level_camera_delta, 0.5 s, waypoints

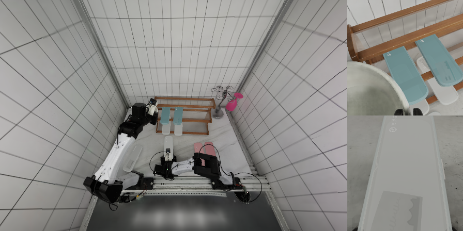R -44 876 320, -5 55 83, 100 0 6, 72. L -117 530 473, 36 48 80, 89 7 -44, 9. Camera 889, 0 76 65, 100 0 0

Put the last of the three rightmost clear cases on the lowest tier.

R513474482499501498477 L565460516492513500491
